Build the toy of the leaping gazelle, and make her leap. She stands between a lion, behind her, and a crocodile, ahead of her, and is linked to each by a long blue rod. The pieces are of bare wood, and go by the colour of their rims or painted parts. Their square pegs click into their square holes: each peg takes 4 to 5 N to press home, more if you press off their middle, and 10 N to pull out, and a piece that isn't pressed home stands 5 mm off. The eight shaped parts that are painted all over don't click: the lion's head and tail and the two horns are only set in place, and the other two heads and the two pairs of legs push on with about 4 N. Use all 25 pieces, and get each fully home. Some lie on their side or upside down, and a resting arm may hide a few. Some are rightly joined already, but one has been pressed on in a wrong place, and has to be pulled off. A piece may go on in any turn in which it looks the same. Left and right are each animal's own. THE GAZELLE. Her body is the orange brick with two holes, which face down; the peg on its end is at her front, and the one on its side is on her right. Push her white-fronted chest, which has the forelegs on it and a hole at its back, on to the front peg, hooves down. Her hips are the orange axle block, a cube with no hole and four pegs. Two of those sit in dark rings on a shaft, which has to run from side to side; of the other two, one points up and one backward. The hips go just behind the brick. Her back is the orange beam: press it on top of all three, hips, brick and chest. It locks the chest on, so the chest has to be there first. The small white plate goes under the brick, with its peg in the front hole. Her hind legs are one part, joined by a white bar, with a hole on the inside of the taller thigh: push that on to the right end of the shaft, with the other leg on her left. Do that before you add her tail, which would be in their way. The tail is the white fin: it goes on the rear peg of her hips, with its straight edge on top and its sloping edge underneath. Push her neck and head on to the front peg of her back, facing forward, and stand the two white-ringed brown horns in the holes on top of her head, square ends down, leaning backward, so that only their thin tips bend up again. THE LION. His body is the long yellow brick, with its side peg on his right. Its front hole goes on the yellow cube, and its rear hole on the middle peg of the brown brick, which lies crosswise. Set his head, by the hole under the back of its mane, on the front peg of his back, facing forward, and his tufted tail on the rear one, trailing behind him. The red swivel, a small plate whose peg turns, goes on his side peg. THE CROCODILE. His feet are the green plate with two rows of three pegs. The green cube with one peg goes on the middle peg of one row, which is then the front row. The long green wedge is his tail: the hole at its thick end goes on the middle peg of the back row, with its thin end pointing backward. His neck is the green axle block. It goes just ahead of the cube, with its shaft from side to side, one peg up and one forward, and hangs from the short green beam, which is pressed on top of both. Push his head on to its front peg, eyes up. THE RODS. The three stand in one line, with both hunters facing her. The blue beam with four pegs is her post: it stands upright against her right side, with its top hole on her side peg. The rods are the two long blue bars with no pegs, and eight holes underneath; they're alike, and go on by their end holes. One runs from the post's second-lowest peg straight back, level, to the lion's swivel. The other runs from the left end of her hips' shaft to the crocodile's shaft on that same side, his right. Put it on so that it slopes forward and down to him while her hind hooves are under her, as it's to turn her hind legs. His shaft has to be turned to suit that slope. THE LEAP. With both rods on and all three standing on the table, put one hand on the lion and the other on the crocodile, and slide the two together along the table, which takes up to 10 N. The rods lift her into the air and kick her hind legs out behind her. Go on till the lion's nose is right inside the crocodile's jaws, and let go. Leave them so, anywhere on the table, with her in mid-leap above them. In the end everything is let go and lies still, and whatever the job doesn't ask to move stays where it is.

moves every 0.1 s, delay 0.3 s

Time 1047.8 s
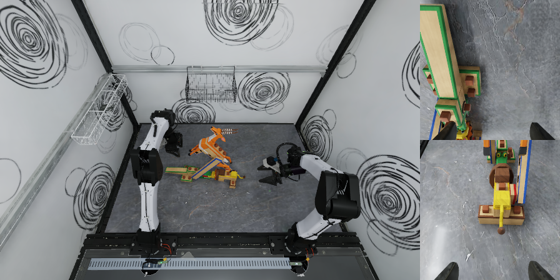C550 R561692353413549507509502600063 L460693390525597494511503599065

done
